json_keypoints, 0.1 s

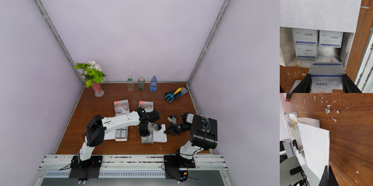R 187 -241 51, -1 76 -64, -2 -64 -76, 1. L 166 -80 102, -3 -8 -100, -100 -6 3, 47. Camera -120 -47 889, 64 0 -77, 0 -100 0
{"right": {"points": [188.1, -332.8, 128.5, 187.4, -234.2, 59.3, 187.1, -247.8, 43.2]}, "left": {"points": [169.6, -70.1, 221.2, 132.9, -82.4, 102.7, 200.1, -78.1, 100.6]}}

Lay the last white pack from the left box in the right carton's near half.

{"right": {"points": [188.3, -332.8, 128.6, 187.5, -234.7, 58.8, 187.2, -247.6, 43.5]}, "left": {"points": [161.8, -77.7, 218.9, 134.7, -91.8, 100.4, 182.9, -92.1, 99.2]}}
